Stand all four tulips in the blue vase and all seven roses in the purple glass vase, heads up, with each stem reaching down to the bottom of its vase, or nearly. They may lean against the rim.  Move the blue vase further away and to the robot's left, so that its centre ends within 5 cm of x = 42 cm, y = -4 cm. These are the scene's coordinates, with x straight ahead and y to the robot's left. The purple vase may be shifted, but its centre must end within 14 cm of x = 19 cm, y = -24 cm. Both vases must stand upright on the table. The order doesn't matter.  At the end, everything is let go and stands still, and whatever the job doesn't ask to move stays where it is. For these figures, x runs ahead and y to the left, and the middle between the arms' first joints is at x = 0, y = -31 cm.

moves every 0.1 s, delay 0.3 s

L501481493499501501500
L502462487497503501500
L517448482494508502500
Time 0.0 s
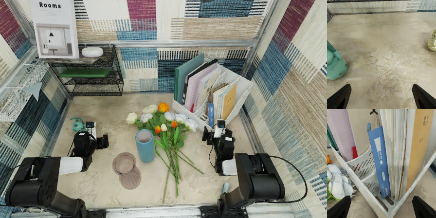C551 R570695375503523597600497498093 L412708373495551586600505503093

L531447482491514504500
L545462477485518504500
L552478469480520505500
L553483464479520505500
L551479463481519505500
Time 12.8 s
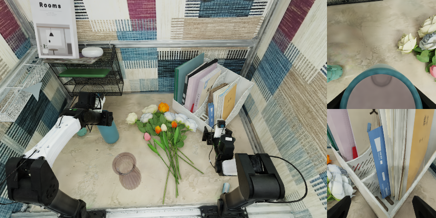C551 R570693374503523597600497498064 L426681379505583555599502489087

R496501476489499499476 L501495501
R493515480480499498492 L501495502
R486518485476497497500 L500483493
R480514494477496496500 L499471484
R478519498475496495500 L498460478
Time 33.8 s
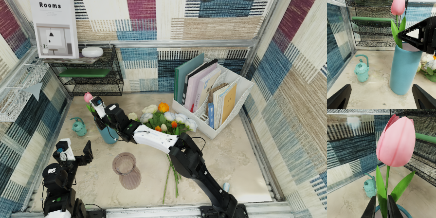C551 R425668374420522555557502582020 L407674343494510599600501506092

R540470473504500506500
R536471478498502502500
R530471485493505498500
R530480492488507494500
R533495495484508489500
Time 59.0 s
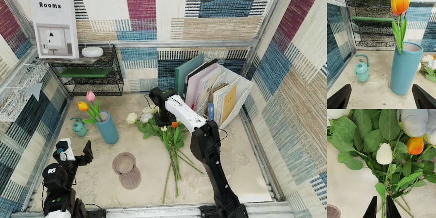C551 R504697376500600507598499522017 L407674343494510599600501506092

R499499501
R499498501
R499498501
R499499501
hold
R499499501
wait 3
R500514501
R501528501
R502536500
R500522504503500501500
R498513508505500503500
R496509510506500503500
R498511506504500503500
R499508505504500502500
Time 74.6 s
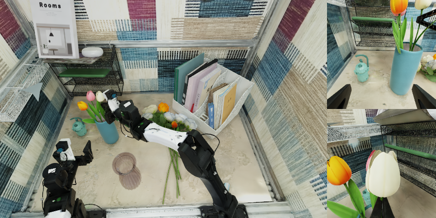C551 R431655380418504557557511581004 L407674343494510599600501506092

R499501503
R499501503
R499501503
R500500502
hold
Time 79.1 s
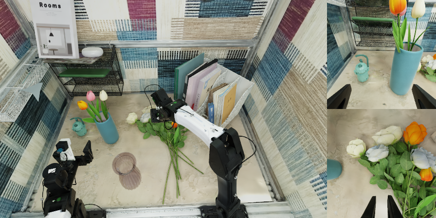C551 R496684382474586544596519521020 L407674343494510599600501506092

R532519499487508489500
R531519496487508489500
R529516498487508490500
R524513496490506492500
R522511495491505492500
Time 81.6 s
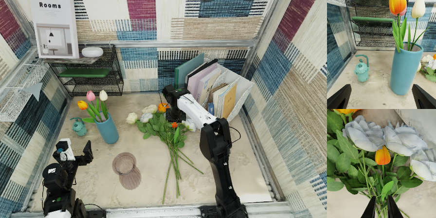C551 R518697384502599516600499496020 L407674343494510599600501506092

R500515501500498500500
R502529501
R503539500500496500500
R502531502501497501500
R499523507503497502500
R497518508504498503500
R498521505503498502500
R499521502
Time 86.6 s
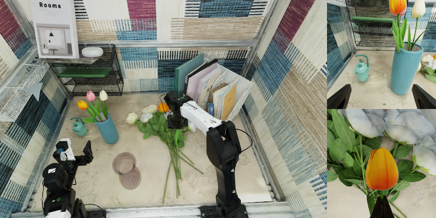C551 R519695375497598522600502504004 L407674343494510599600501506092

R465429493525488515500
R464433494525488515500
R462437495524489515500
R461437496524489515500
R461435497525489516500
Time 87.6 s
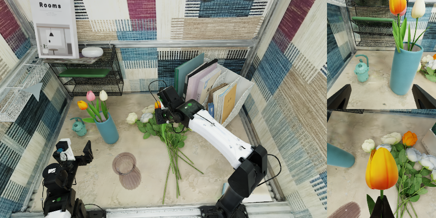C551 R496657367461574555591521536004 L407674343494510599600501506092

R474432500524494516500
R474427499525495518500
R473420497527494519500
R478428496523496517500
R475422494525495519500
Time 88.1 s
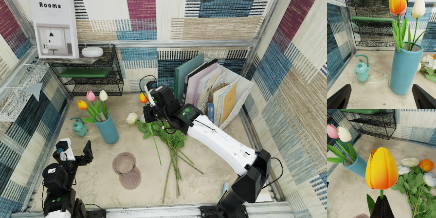C551 R483643366445555563582523552004 L407674343494510599600501506092

R474418494526495520500
R480429495522496517500
R477427493523495518500
R474428494525495519500
R467427492527494520500
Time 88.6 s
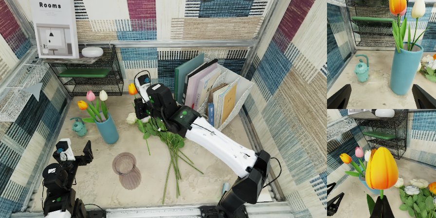C551 R472626363433533567574521564004 L407674343494510599600501506092

R464425491528494521500
R467425490529494522500
R472424489530494523500
R478428488530494523500
R482432487531494523500
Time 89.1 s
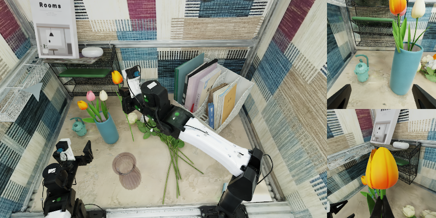C551 R459610362425506565565515574004 L407674343494510599600501506092

R481450492528495520500
R480467497524495518500
R487475497518496514500
R489481498512497511500
R494478498510498511500
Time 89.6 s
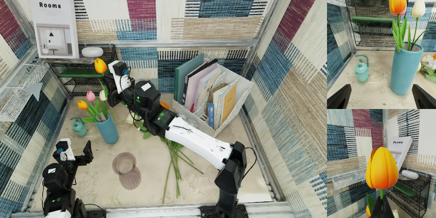C551 R448599364423476558559504580004 L407674343494510599600501506092

R495477498508499511500
R495481499507499509500
R495486499506499507500
R497486499505499507500
R497485498505499507500
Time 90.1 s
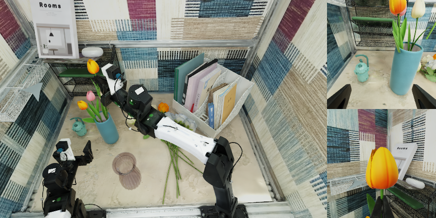C551 R442602366423469555558501582004 L407674343494510599600501506092

R498484497505499507500
R498484497505499507500
R499485497504499507500
R500485496504499506500
R501484495504499506500
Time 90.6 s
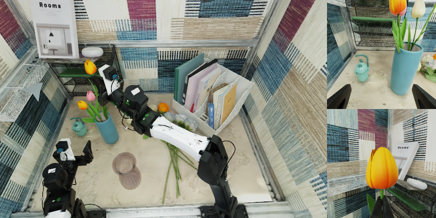C551 R439604368423468555558501582004 L407674343494510599600501506092

R503482494504499506500
R503481494504499507500
R504482494504499506500
R504482494504499506500
R504484495504499506500
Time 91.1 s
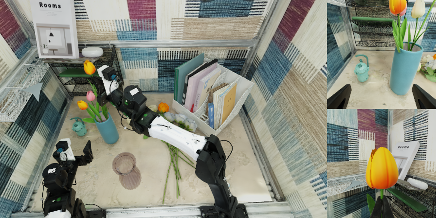C551 R438605369423468555558501582004 L407674343494510599600501506092

R503488496503499504500
R501493497502500503500
R500498499
hold
R499503500
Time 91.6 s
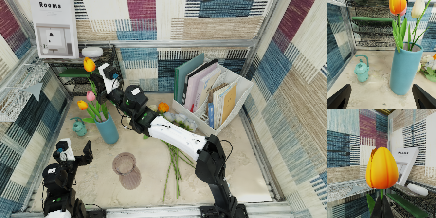C551 R439600368424462553557501582004 L407674343494510599600501506092

R498503500
R498504500
R498504501
R499503501
R499503501
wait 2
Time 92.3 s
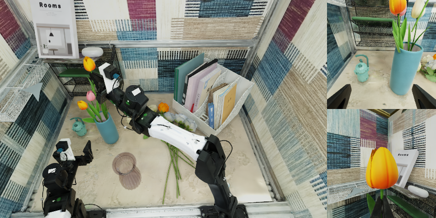C551 R439600368425461553557501582004 L407674343494510599600501506092

R499515502500499500500
R499529504501498501500
R498544507
R498548509501498500500
R500538508501498500500
R502534510
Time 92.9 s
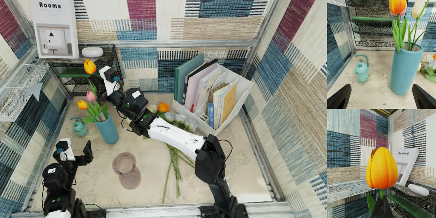C551 R437609368424462552556500583004 L407674343494510599600501506092

R503533510501500501500
R503528508
R501535507
R501538507
R503531507
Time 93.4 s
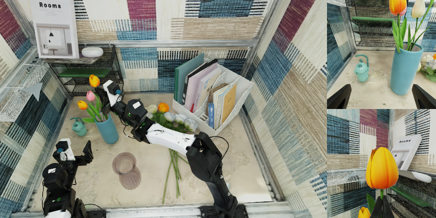C551 R436623371423463552556500583004 L407674343494510599600501506092

R502536506499499500500
R503536505499500499500
R503537503
R502529503
R502527503499499500500
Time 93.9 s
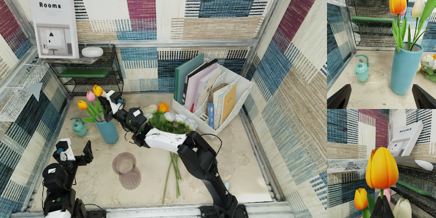C551 R435637373422465552556499583004 L407674343494510599600501506092

R503522503
R504519502500500500500
R504520503
R504519503499500499500
R504517503
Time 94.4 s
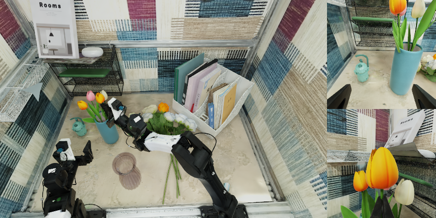C551 R434647373422466552556499583004 L407674343494510599600501506092

R504515503
R504516503
R504517503
R504517503498500499500
R504514503
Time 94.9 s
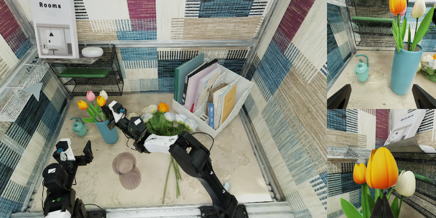C551 R434651373422467552556499583004 L407674343494510599600501506092

R504511504
R504510504
R504510504
R504510504
R504510504
R503510504
R502509503
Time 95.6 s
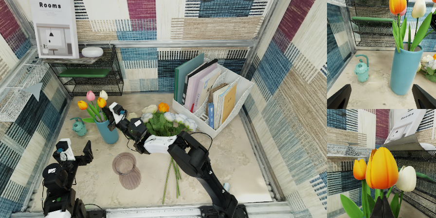C551 R434653373422467552556499583004 L407674343494510599600501506092

R501509503
R500508503
R500506502
R500503502
hold
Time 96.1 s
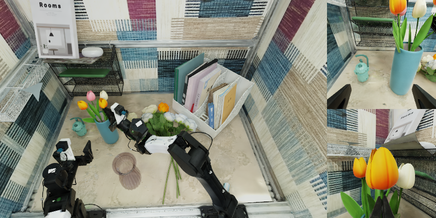C551 R435654373421467552555500584004 L407674343494510599600501506092

hold
hold
R500500501500500499517
R500500501500500499517
R500498500501500500511
R499495496
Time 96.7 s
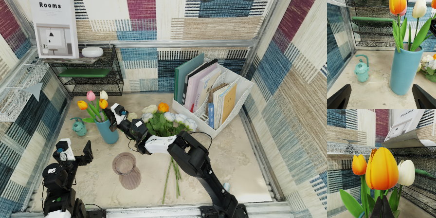C551 R435656374421469552555501584009 L407674343494510599600501506092

R498494495
R499494496
R500494497
R500494497
R512494489
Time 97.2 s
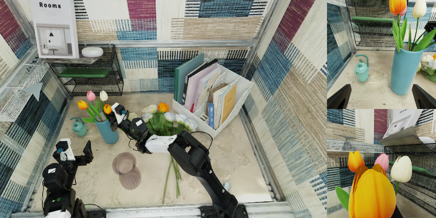C551 R436657375421470553556500583020 L407674343494510599600501506092

R525495481
R536492474
R530473479504500505500
R532456478506500509500
R536457477506500509500
R541468473504501506500
R534472480496504504500
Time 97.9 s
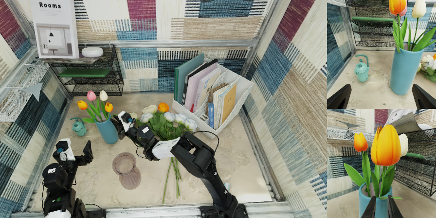C551 R444663368420475554556500583020 L407674343494510599600501506092

R526474488489506502500
R524481498483510500500
R523493502478511498500
R525508507475512495500
R528518510473513493500
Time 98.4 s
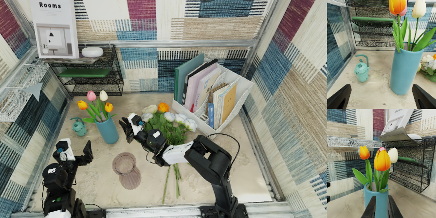C551 R456657361422478559560505580020 L407674343494510599600501506092

R531522511472513493500
R534523511472514493500
R536523510473515494500
R539523512473516494500
R540523512474516494500
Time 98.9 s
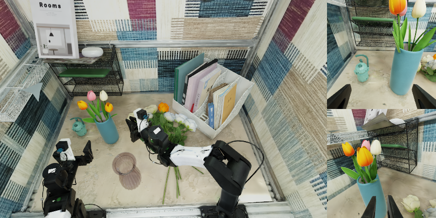C551 R465661363431502572571521567020 L407674343494510599600501506092

R540520511474517495500
R540514510476517496500
R540509508477517497500
R541508507478518497500
R542509506478518497500
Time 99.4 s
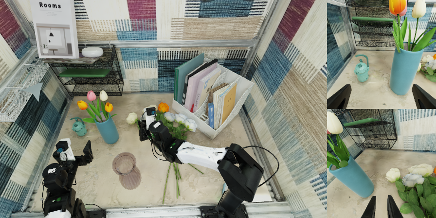C551 R478673368447533578584530545020 L407674343494510599600501506092

R542510504478518496500
R543511503477518496500
R543510502478518496500
R543513501478519495500
R542518498477518494500
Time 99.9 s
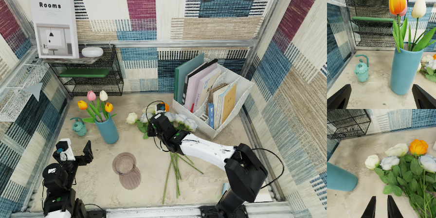C551 R493679372468559574594532515020 L407674343494510599600501506092

R541523497475518493500
R542524496475518493500
R542523494475518494500
R541521492475518494500
R540520491476518494500
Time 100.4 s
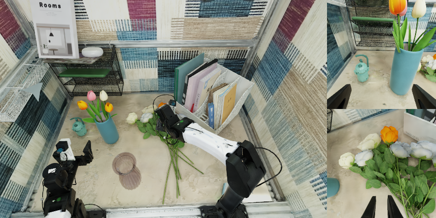C551 R507685375488578561596525487020 L407674343494510599600501506092

R528513490482513496500
R527512488483512496500
R525509488484511496500
R524507492485512496500
R520505492488509497500
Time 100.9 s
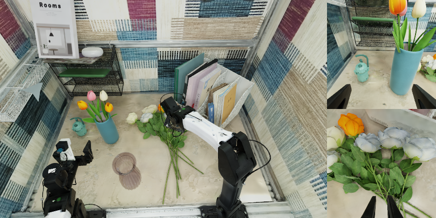C551 R518691375502590544593514467020 L407674343494510599600501506092

R517504490489508497500
R515503490490507498500
R514502493491508498500
R515502493491507498500
R514502493492507498500
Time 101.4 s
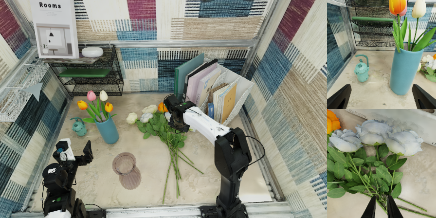C551 R524694374509594532590506457020 L407674343494510599600501506092

R514501493492507498500
R513501493492507497500
R511500493493505498500
R508498493494504498500
R506497492496503499500
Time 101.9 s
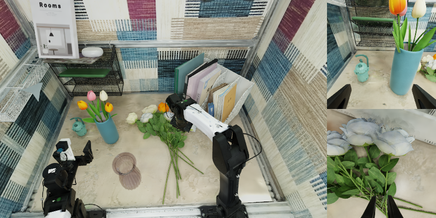C551 R528696374512596525587502452020 L407674343494510599600501506092

R505496493497503499500
R505497494497503499500
R505497494497503499500
R504496495498502499500
R503497497
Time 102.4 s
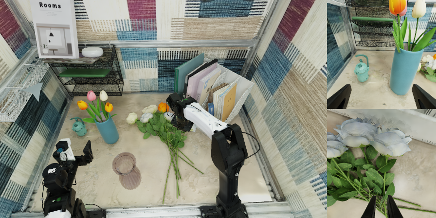C551 R528697374513596523587500450020 L407674343494510599600501506092

R502499498
hold
hold
hold
hold
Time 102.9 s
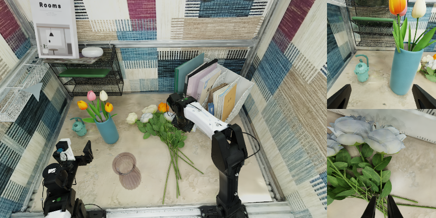C551 R530696373514597520586498449020 L407674343494510599600501506092

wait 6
R500514501
R499528501500501500500
R500538500
R500534500
R499532501
R499530501
R500530500
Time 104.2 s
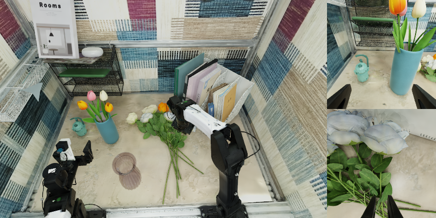C551 R530703372515597520586498448020 L407674343494510599600501506092

R500529499
R500526499
R501522498
R501521497
R502521496
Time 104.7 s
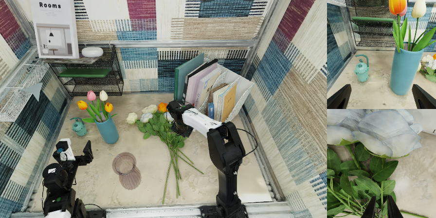C551 R529710374514597521585499448020 L407674343494510599600501506092

R502522496
R502521496
R502518496
R502515495
R502513495
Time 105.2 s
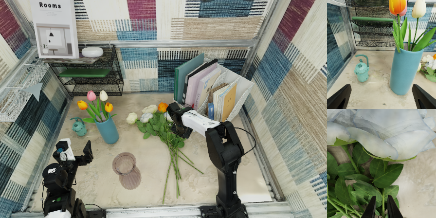C551 R529713374514597522585500448020 L407674343494510599600501506092

R503513494497501499500
R503513493497501499500
R503513493497501498500
R503511494497500499500
R501506497
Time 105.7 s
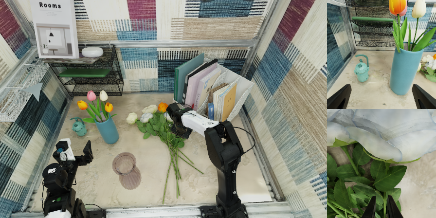C551 R529714374513597522585500448020 L407674343494510599600501506092

R500502499
hold
hold
hold
hold
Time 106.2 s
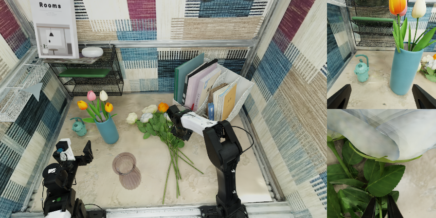C551 R529717373515597520585498447020 L407674343494510599600501506092

R500499500500500500495
R500500500500500500495
R500500500500500500494
R500500500500500500494
R500499500500500500495
R500499500500500500495
R500500500500500500495
R500500499500500500495
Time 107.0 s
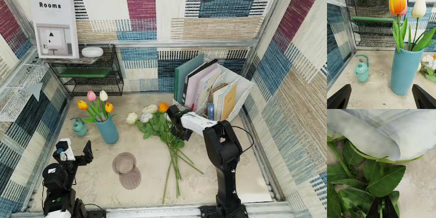C551 R529717373515597520585498447010 L407674343494510599600501506092

hold
hold
hold
R500500500500500500507
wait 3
R500477500
R500453500
R498433500504498502500
R497419501508496504500
R496417491513493506500
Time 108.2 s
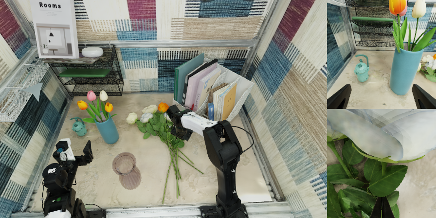C551 R530715372515597518585496448004 L407674343494510599600501506092

R493420487517490508500
R491427480519488509500
R488433475520486510500
R485437474521486511500
R484436476523486512500
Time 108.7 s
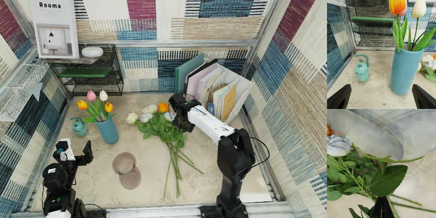C551 R529688371506594534587512453004 L407674343494510599600501506092

R483435477524487513500
R484434477524487513500
R485435476524487514500
R486436475524487513500
R486436474525488513500
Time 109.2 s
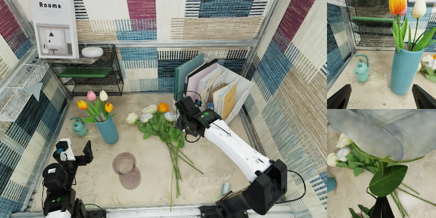C551 R525666358487582555590533473004 L407674343494510599600501506092

R486436474525488514500
R489437475526488514500
R492436476526489513500
R492435476527490513500
R492434476527490514500
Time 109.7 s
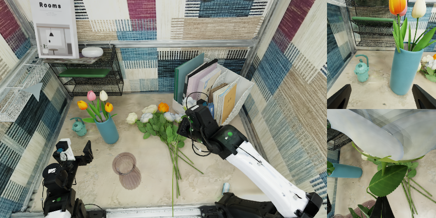C551 R520644344462560571585553501004 L407674343494510599600501506092

R494435476527490514500
R495435476527491514500
R495433475527490515500
R496432474527490515500
R498431474526491516500
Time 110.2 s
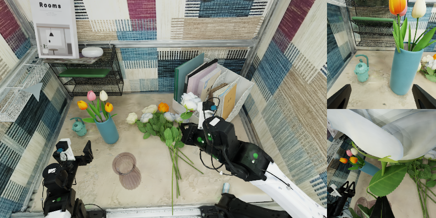C551 R517626332443533575574560530004 L407674343494510599600501506092

R498431473526490516500
R499430472526490517500
R501429471526490518500
R499430470526490518500
R501429469526490518500
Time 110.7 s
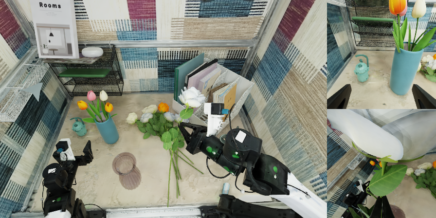C551 R514609322429507570559559554004 L407674343494510599600501506092

R501428468526490519500
R503427467526490519500
R500425467526491519500
R497423466527491518500
R494426467528492515500
